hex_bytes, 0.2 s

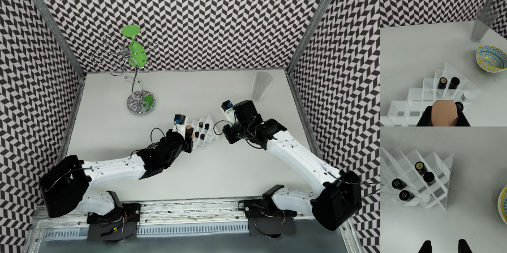R 150 773 436, -31 81 49, 86 1 52, 26. L -3 764 429, 44 37 82, 90 -17 -40, 21. Camera 933, 0 86 50, 100 0 0

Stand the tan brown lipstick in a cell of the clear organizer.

8008008007F5807800B8170B82684481F7B688CE3B
